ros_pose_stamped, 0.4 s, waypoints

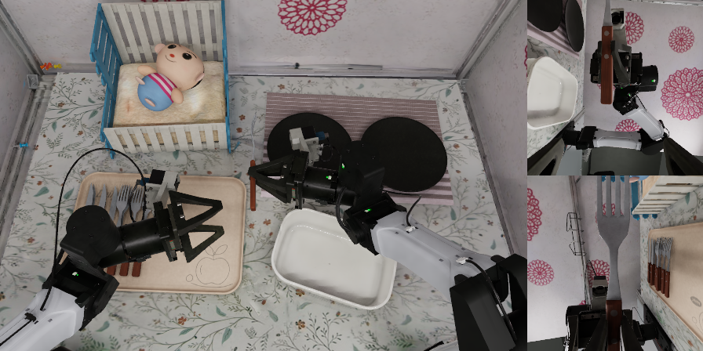R 336 -7 214, 25 96 -12, -7 -11 -99, 13. L 241 61 232, 30 -95 -6, 8 -4 100, 92. Camera 5 0 858, 45 -3 -89, -1 -100 3
right_pose: {position: {x: 0.3358, y: -0.0074, z: 0.2143}, orientation: {x: -0.742, y: 0.108, z: -0.071, w: 0.658}}
right_gripper: {position: 0.0126}
left_pose: {position: {x: 0.2414, y: 0.0612, z: 0.2319}, orientation: {x: 0.716, y: 0.133, z: 0.083, w: 0.680}}
left_gripper: {position: 0.0917}

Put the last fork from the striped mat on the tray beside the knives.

right_pose: {position: {x: 0.3150, y: 0.0003, z: 0.2495}, orientation: {x: -0.706, y: 0.078, z: -0.066, w: 0.700}}
right_gripper: {position: 0.0000}
left_pose: {position: {x: 0.2577, y: 0.0339, z: 0.2513}, orientation: {x: 0.702, y: 0.122, z: 0.106, w: 0.694}}
left_gripper: {position: 0.0918}
